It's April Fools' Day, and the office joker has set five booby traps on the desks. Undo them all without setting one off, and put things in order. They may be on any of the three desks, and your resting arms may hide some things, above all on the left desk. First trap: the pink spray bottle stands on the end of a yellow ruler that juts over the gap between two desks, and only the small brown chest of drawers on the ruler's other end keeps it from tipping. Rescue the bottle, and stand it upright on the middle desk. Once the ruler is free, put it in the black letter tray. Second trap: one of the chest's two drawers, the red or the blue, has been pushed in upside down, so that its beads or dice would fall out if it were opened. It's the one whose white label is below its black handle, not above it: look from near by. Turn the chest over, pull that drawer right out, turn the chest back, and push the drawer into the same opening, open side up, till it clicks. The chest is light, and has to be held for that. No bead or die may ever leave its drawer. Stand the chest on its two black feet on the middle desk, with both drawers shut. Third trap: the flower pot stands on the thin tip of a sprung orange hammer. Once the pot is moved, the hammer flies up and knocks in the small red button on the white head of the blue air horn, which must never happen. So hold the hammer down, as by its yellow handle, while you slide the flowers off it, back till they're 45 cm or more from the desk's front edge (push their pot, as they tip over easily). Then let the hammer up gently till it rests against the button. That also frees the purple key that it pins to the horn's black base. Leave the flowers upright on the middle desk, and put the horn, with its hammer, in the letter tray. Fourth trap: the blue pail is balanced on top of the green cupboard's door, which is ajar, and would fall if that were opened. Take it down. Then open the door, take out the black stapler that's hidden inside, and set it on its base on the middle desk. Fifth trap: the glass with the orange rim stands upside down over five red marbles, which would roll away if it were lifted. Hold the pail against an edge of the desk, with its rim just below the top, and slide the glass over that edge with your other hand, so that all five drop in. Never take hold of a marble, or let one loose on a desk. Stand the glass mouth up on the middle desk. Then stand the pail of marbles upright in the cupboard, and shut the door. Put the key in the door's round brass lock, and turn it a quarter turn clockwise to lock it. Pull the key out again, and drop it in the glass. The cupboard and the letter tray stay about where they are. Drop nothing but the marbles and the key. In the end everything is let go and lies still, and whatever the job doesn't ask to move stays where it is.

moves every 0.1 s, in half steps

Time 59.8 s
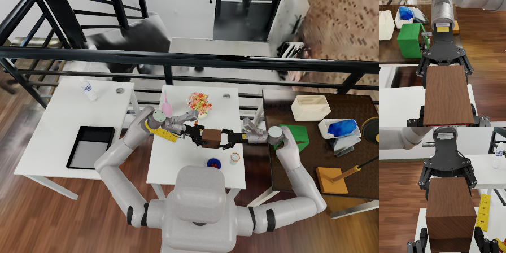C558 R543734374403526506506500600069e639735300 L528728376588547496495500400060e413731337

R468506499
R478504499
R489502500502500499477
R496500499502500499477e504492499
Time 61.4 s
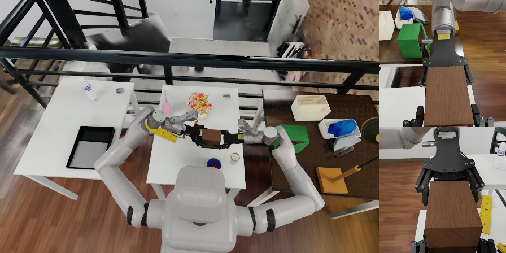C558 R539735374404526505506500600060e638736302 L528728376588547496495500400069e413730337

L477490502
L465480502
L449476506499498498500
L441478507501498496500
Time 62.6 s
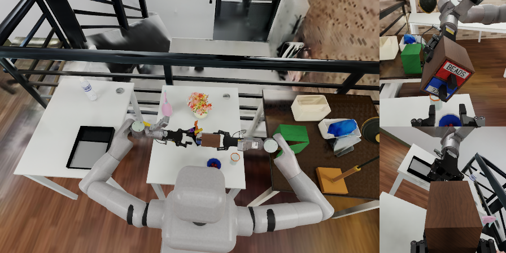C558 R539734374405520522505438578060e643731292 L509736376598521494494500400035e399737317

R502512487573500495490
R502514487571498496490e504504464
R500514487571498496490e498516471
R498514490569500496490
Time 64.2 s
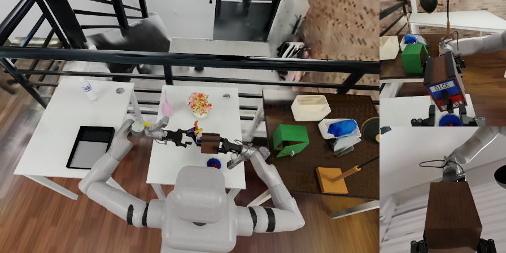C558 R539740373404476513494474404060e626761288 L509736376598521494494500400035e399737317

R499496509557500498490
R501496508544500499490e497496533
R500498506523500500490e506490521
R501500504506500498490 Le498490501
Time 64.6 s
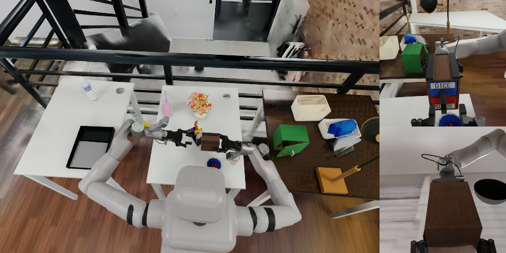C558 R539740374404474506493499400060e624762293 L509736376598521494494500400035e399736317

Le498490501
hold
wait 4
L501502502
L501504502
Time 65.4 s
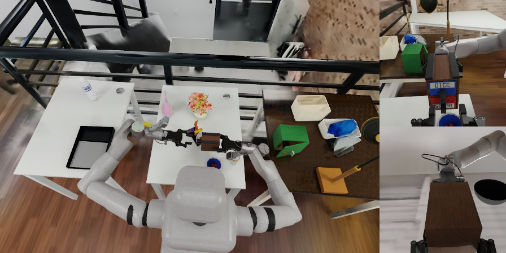C558 R539740374404474507493499400060e625761293 L509736376598521494494500400035e399735317

L506506504
L508508505
L517510505499502498500
L523510504
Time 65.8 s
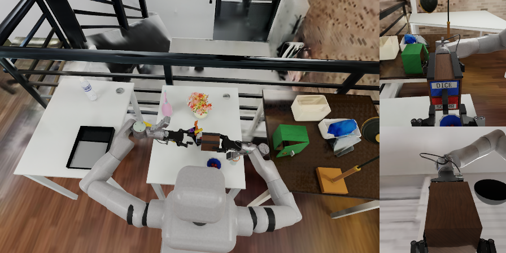C558 R539740374404474507493499400060e625761293 L511737377598520494494500400035e400737318

L532510501
L537508497
L538508495
L537506495
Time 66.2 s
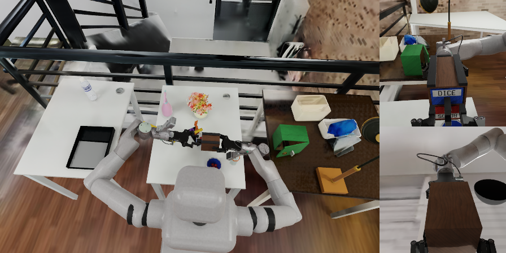C558 R539740374404474507493499400060e625761293 L518739377598520494494500400035e403739321

L528504496
L519504495
L511502496500500500465
L506502498498500501465
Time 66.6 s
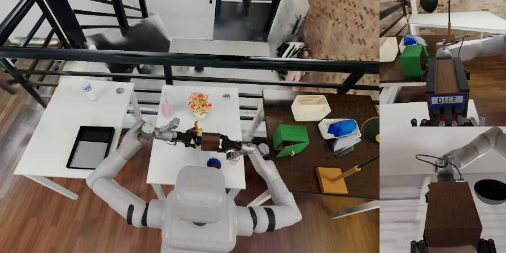C558 R539740374404474507493499400060e625761293 L521740377598520494494500400016e404740323

L503502497498500501478
L502500499500500500492
L502500499500502500492
L502500499500502500492
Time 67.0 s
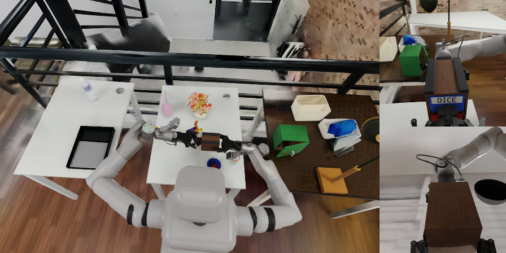C558 R539740374404474507493499400060e625761293 L521740376598520494494499400009e404740323

L502500499
hold
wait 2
L496500499
L491500499
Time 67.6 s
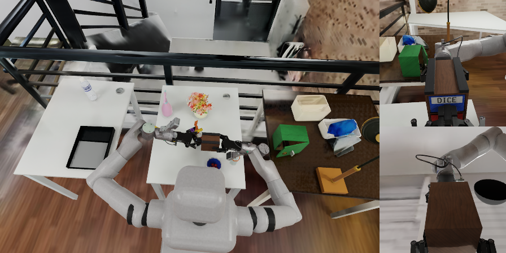C558 R539740374404474506494499400060e625761293 L521740376598520494494500400009e404740323

L484502502
L475502503
L465502504
L461502504
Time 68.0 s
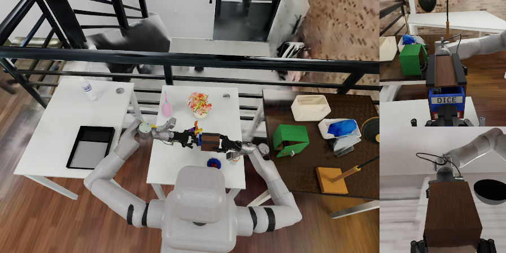C558 R539740374404474506494499400060e625761293 L516740377598520493493500400009e402739321

L453502504
L448502504
L446502505
L446502505
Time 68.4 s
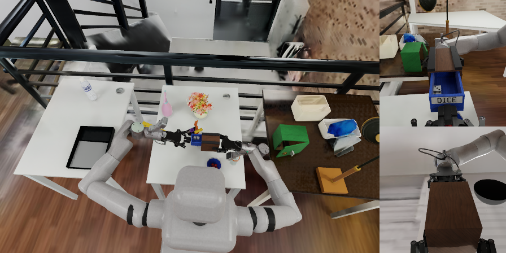C558 R539740374404474506494499400060e625761293 L506740377598520493493500400010e399736316

L444502505
L444502505
L447502506
L450500508
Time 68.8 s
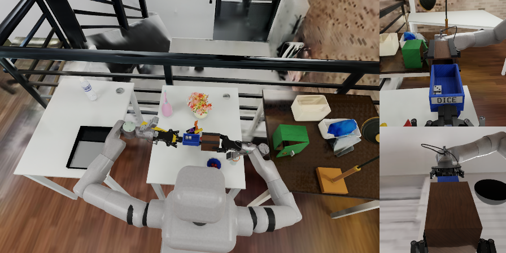C558 R539740374404474507493499400060e625761293 L496740378598520493493500400010e396733312

L460500506
L467500503
L482500502
L491500503
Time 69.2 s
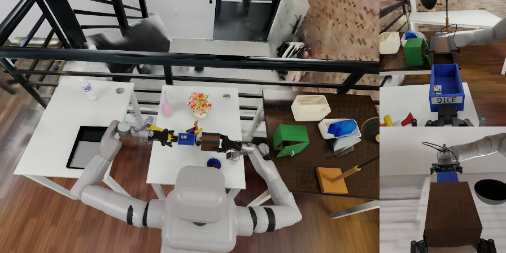C558 R539740374404474507493499400060e625761293 L491740378598520493493500400010e395732310

hold
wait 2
R499498498484500502490
R499498496465500502490
R499504492446500503490
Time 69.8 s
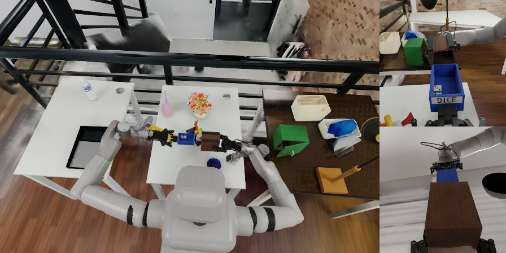C558 R539739374404474511493482402060e627760291 L491740378598520494494500400010e395732310

R500504489433498503490
R500504487424498502490e536464464
R500504487422498503490e536460465
R499506485423498500490
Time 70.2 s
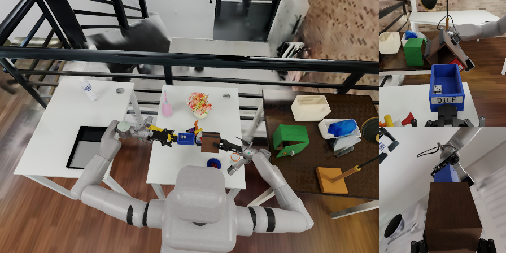C558 R539738374405480524496433426060e632754285 L491740378598520494494500400010e395732310

R497504486423498500490
R498500488422498503490
R498500488422498503490
R498500490424498502490
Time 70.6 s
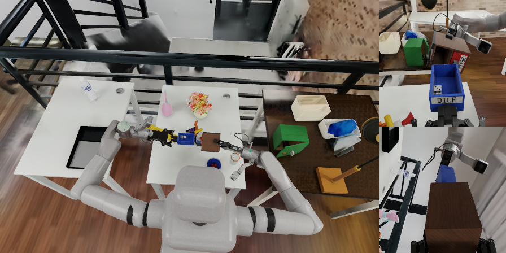C558 R539737372406492532500403475060e638746282 L491740378598520494494500400010e395732310

R499500492426498501490
R499500496425498499490
R499498498425498499490
R500494500425498499490
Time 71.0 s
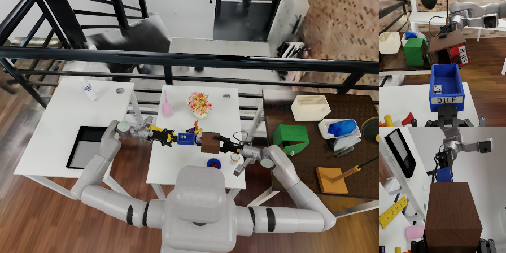C558 R539737372405508531503405533060e643734285 L491740378598520494494500400010e395732310

R500492500426498501490
R501488502429498503490
R500490506427500503490
R500488511425500504490
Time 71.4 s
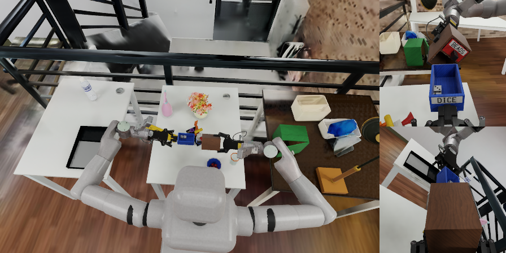C558 R540736372405521522504438579060e643731290 L491740378598520494494500400010e395732310

R499490509425500506490
R500488511430500506490
R499492509432498506490e479524548
R497492510444500505490
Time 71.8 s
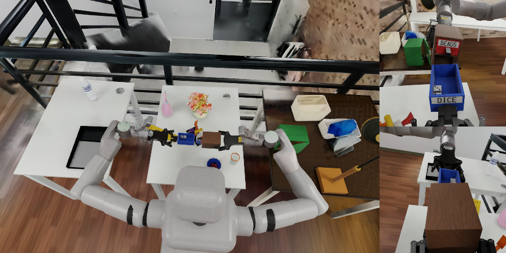C558 R540735373404526510506486599060e640735299 L491740378598520494494500400010e395732310

R496492508456500503490
R498496505477498502490
R499496504
R498500501
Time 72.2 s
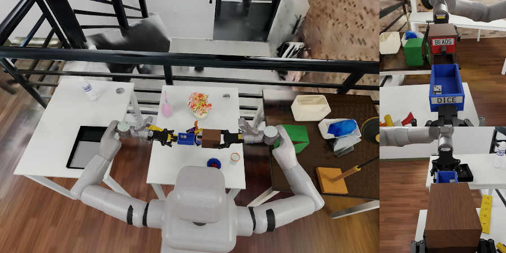C558 R540734374404526506506500600060e638736302 L491740378598520494494500400010e395732310

hold
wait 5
L508500499
L515502499
L525502497
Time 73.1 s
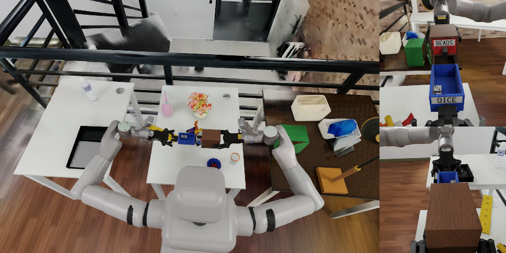C558 R539734374404526505506500600060e638736302 L492740379598520494494500400010e395732311

L528504496499500498492
L528504496
L526504495
L518502496
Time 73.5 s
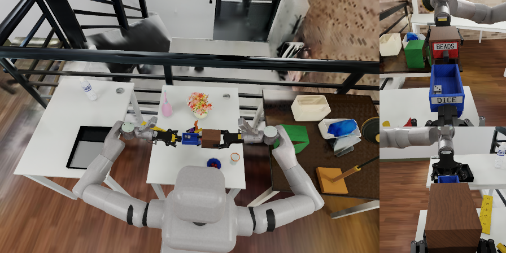C558 R539734374404526505506500600060e638736302 L496740378598519495495500400010e396734312

L508502497
L504502499
L504502499
L504502499
L504502499
L504502499
hold
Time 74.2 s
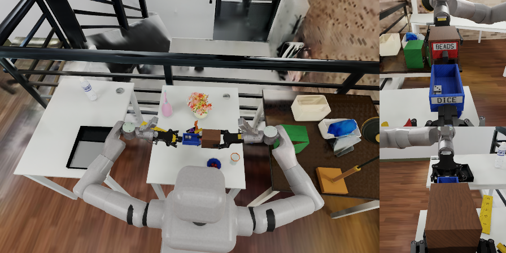C558 R539734374404526505506500600060e638736302 L497741378598519494494499400010e396734312

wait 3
L502500499
L504500501
L508500499
L512500498500498500492
L510500498
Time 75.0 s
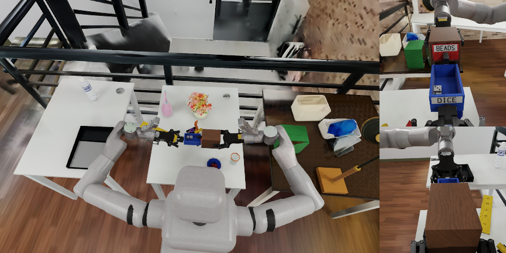C558 R539734374404526505506500600060e638736302 L499741378598520495495500400010e396734313

L508500497
L510500498
L512500498
L512500498
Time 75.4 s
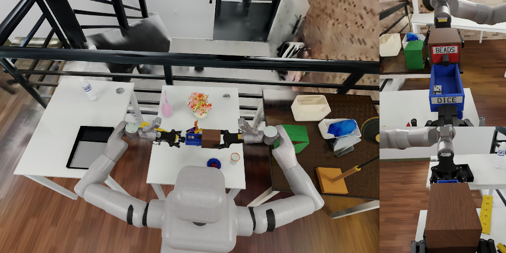C558 R539734374404526505506500600060e638736302 L501741378598519495495499400010e397735313

L511500500
L510500498
L512498498
L513498500
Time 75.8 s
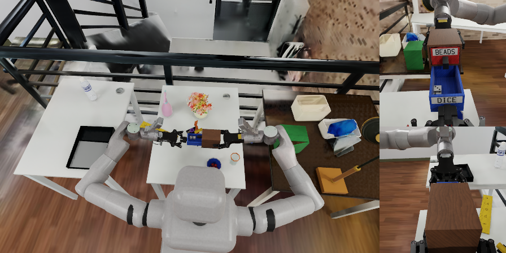C558 R539735374404526505506500600060e638736302 L503741378598520495495499400010e397735314

L513498500
L513500500
L513500500
L513498500e500494506
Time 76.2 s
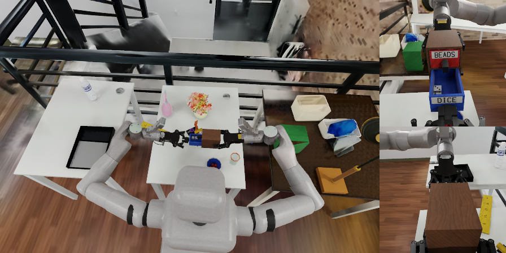C558 R539735374404526505506500600060e638736302 L506741377598519495495499400010e398736315

L509498501e499490504
L506498500
L507500502
L511500500
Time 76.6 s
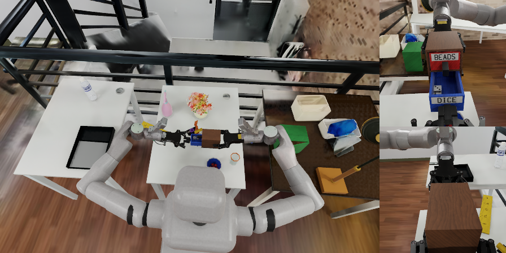C558 R539735374404526505506500600060e638736302 L507741377598520495495499400010e398735316

L509500501
L509498501
L509498501
L511498500
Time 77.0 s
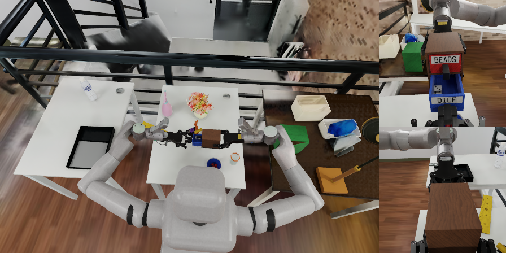C558 R539734374404526505506500600060e638736302 L509740377598520495495499400010e399735317

L507500502
L509500501
L511498500
L513498500
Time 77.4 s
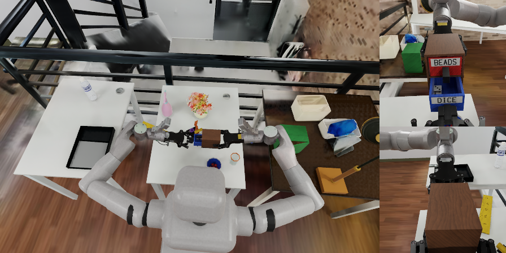C558 R539734374404526505506500600060e638736302 L511740377598520495495499400010e399736318

L507500502
L507500502
L509498501
L513498500
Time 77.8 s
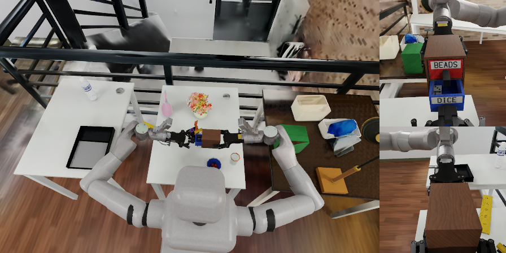C558 R539734374404526505506500600060e638736302 L513740377598520495495499400010e400737319

L509498501
L509500501
L509500501
L511498500
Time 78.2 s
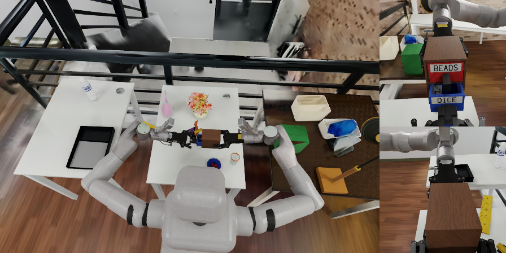C558 R539734374404526505506500600060e638736302 L515740377598519495495499400010e401737320

L507498502
L509498501
L511500500
L511500500
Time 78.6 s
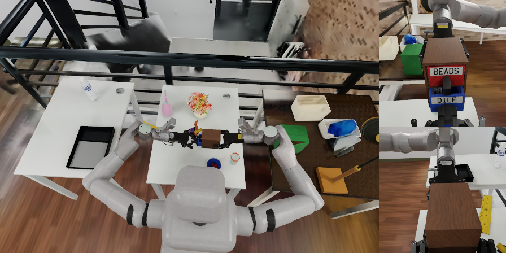C558 R539734374404526505506500600060e638736302 L517740377598519495495499400010e402738321

L511498500
L511498502
L509498501
L509498501
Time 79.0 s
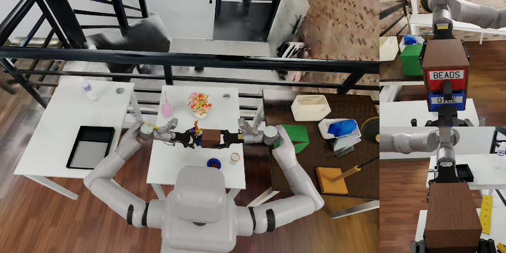C558 R539734374404526505506500600060e638736302 L519740377598520495495499400010e402738322

L511500500
L509500501
L509498501
L509498501
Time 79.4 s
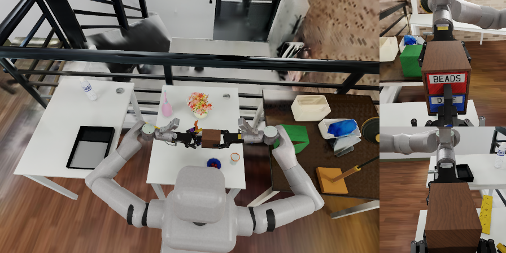C558 R539734374404526505506500600060e638736302 L521740377598520495495499400010e403739323

L509498501
L508498499
L508498499
L506498498
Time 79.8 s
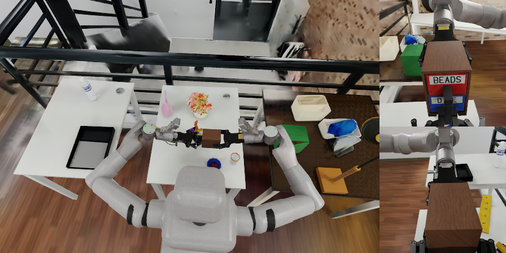C558 R540735375404526506506500600060e638736302 L522741377598520496496499400009e404739323

R497500497 L504498499
R497500497 L504498499
R497498497 L503498497
R497498497 L503498497
R497498497 L503498497
R497500497 L503498497
R497500499 L504498499500500500527
R500500500 L502500499500500500527
L493500498500500500521
L487500498500500500506
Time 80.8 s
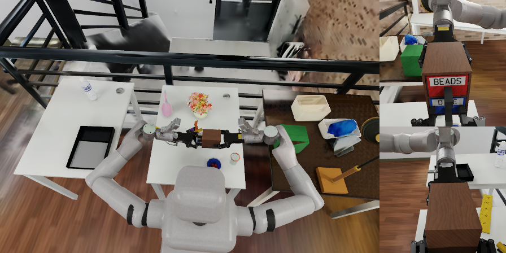C558 R540735375404526505506501600060e638736302 L521740377598520495496499400034e403739322

L469502503
L455504506
R503508509500504500490 L436516523496484501536
R509516518500508500490 L425528534492472503536
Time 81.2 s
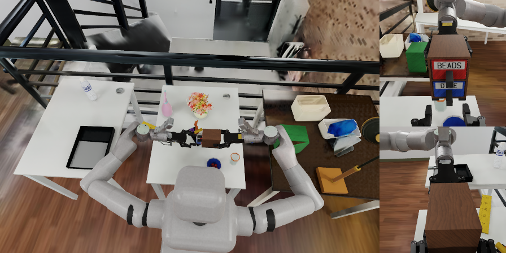C558 R540735375404526507507500600060e638736302 L512742379598520501502498400054e399736317

R523540541500518500490e507496485 L419550546488456507525
R536558557499526498490e507500478 L419564559484444510507
R548578574497534499490 L418576562481438511500
R552588585498538501490 L417578564481436511500
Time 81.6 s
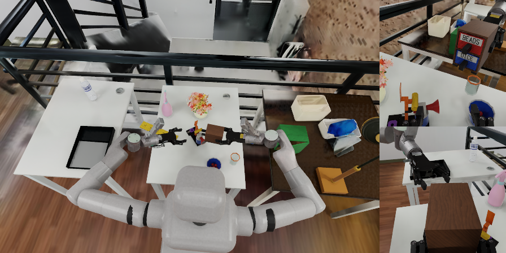C558 R547746388407526526526499597060e639738299 L496754393588528538542489410069e392730304

R556594588497540499490 L416582562481434511500
R552594585497538499490 L420582561481434511500
R552594585498538501490 L422582560481434511500e501518491
R553594587498538501490 L422580560480434509500e509540507
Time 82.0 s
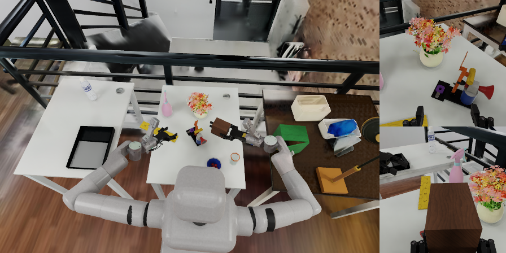C558 R558764407418526550552499585060e636743298 L478770408557541571581484444069e392730301

R550594586496538501490 L428578560479434508500
R549592587499538503490 L429578562481434507500
R548592585499538503490 L430574564484434508500
R550592584498538501490 L428578565481434507500
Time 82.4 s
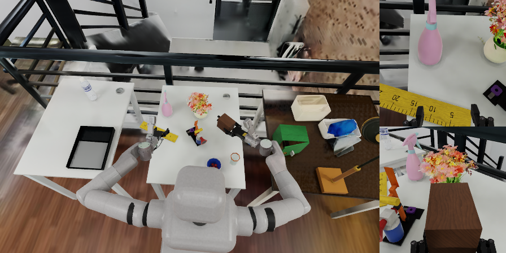C558 R569782425435526571573499568060e629752302 L461786421514554583599486492069e399744308

R547588583498536501490e443554529 L431576568481434507500
R544586580498534501490e436552534 L430574570482434509500
R531578563501528504490 L437572566483436506500e604572575
R523574547501520502490 L436568564485438505500e612556574
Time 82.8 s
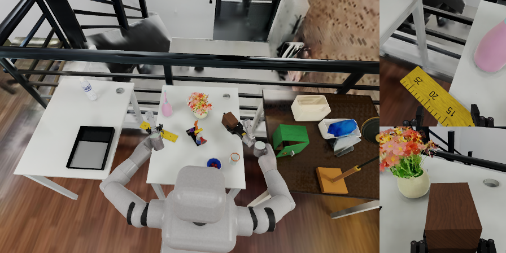C558 R577799439451526583586500551060e619761307 L446801434473563572592495539069e415757322

R512560528500512500490 L447558553486448503500
R505548513 L456544544489458504500
R500532506 L475520526494478502500
R501522504 L493508509498494501500
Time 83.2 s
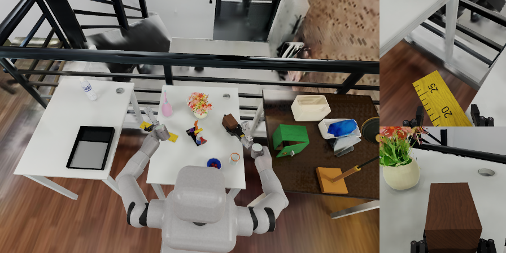C558 R579808441454526585588500547060e614763311 L439808440456567560581500559069e429761332

R499508503500500500514
R500504500500500500511
R502504499500500500509
R502504499
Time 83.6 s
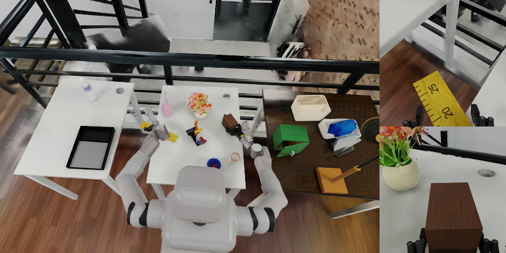C558 R578809442454525585588500547069e613764311 L438808441456567560581500559069e430761332

R502504499
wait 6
R508492487 L498504501500492500500
R514484474 L496508501500484500500
R529478457 L499514503500478500500
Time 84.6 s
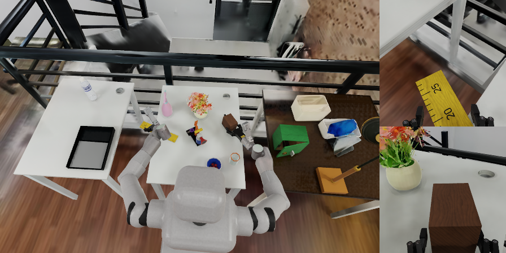C558 R579806438454525585588500548069e616763307 L437810440451567556576500565069e433761334

R536474447500504500500 L497516503499472498500
R550474437497514499460 L493522505499472498500
R558476430494520500460 L492524507502472499500
R570478423492532501460 L489528506500478500500
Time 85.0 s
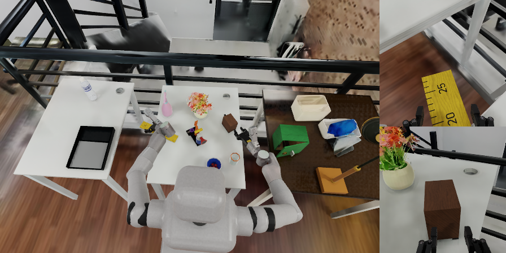C558 R590800427465526590593501536034e626760293 L435814441441566546562500578069e443760339

R582480421489544500460 L492526507499484498500
R584484416487550500472 L492518507499490498500
R586484415487554500488 L496514506500494500500
R587486417485556501500e503492427 L499506503
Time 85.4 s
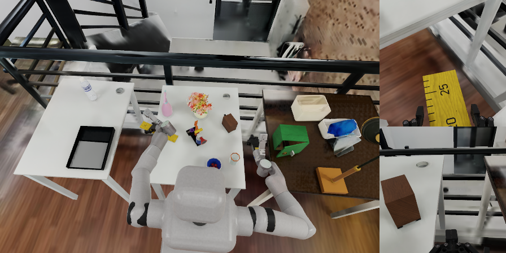C558 R609795413501533594600503498000e632755277 L434818442439567542557500582069e448759342

R585484418486556503500e492504437
R586482420489556504500
R584482421488556502500
R580480426488554502500 Le509506497
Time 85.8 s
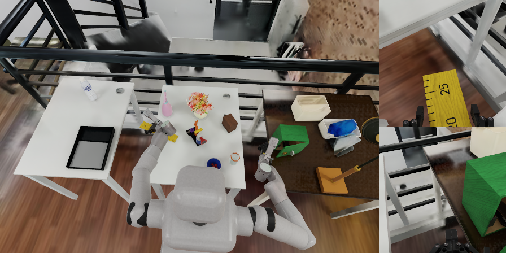C558 R629790397539541583590502457000e630756268 L434818443438566542557500582069e448759342

R573480433491552503500 Le509506497
R562482448494542502500 L506506498
R547484460494532502500 L504504499
R525490480496516501500e477524500 L502504499499500498474
